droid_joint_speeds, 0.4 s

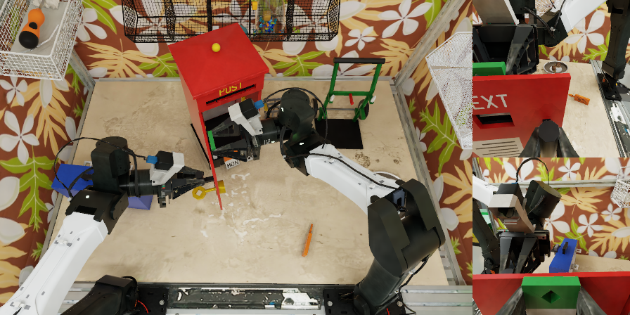R joints 30 106 75 33 -74 2, 316 67 293, -24 97 0, 97 24 -2, 46. L joints -9 64 44 -12 67 30, 246 104 256, 17 -96 -20, -99 -17 0, 16. Camera -5 10 855, 45 2 -89, 1 -100 -2

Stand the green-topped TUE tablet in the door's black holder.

[0.00, 0.02, -0.03, 0.05, 0.00, 0.00, 0.56, 0.00, 0.00, 0.00, 0.00, 0.00, 0.00, 0.99]
